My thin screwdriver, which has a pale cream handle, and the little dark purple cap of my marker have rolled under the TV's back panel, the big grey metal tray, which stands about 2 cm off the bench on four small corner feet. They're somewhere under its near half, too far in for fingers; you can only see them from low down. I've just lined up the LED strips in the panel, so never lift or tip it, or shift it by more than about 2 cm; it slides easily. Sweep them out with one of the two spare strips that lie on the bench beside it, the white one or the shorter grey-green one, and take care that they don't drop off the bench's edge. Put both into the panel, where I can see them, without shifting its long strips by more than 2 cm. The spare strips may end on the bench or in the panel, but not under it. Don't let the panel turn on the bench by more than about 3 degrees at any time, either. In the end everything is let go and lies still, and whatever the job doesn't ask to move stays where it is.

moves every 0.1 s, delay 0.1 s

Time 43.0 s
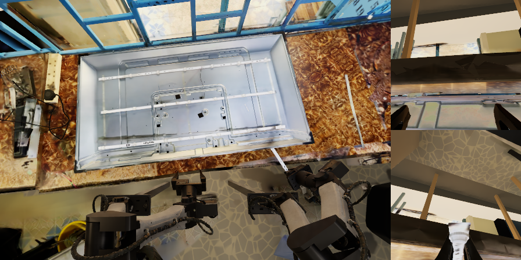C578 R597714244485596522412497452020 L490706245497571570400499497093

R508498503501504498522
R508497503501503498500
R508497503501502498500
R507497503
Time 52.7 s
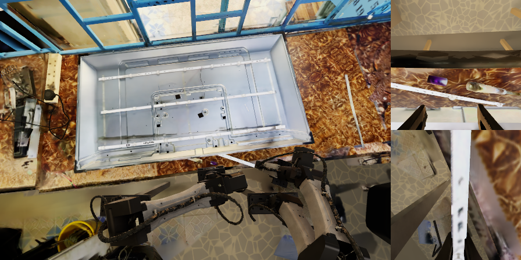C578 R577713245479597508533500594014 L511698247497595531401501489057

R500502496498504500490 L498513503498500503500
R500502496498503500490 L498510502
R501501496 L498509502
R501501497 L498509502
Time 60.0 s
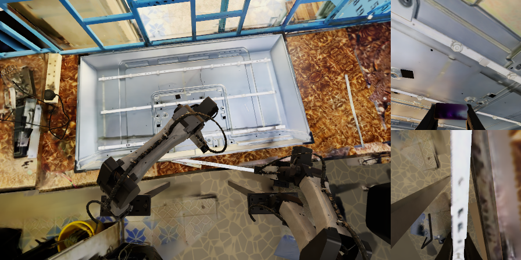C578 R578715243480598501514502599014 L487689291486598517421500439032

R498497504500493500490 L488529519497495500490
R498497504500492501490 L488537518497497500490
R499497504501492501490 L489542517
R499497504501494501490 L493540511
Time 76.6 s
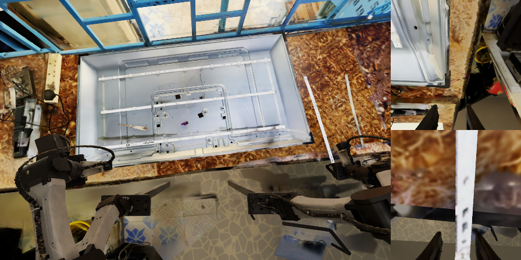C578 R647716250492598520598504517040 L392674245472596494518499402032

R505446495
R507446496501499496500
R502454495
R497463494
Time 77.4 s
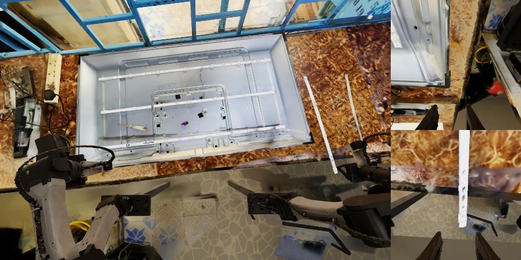C578 R648698249492598520599504517040 L392674245472596494518499402032

R502475497
R503475497501499497500
R503475498501499497500
R504475498501499497500
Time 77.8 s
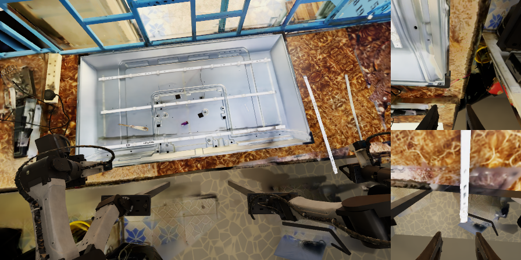C578 R648695249492598519598505517040 L392674245472596494518499402032

R503478498501499496500
R503481498501499496500
R503484498501499496500
R503485498501499496500
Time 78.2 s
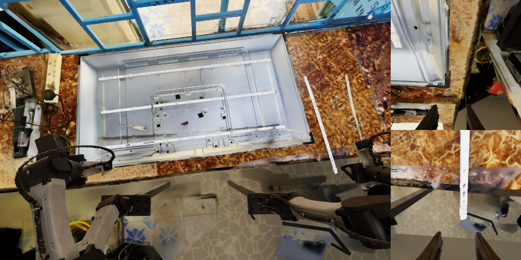C578 R648693249492598519598505517040 L392674245472596494518499402032

R504485498501499496500
R503485498501499496500
R504486499501499497500
R503491500
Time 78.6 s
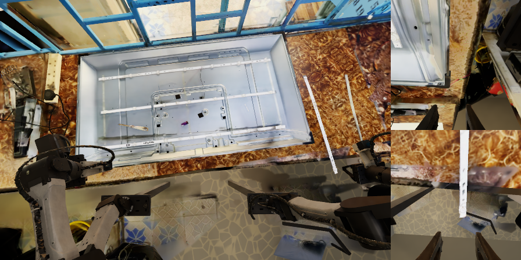C578 R648691249493598519598503517040 L392674245472596494518499402032

R501497500
hold
hold
hold
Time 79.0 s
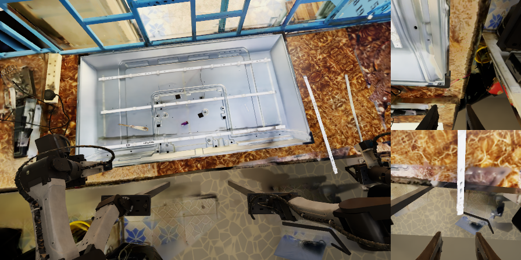C578 R649689249494598520598502518040 L392674245472596494518499402032

hold
hold
hold
hold
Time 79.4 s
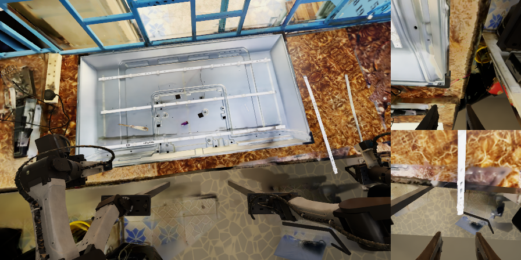C578 R649689249494598520598502518040 L392674245472596494518499402032

hold
hold
hold
hold
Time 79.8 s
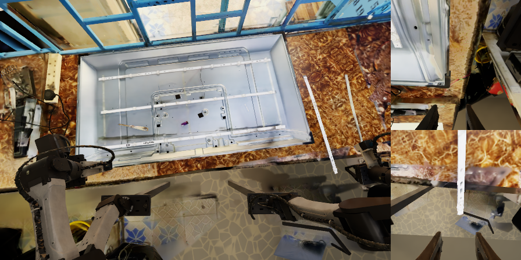C578 R649689249494598520598502518040 L392674245472596494518499402032

hold
hold
hold
hold
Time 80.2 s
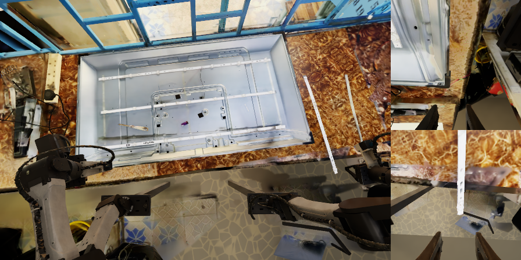C578 R649689249494598520598502518040 L392674245472596494518499402032

done
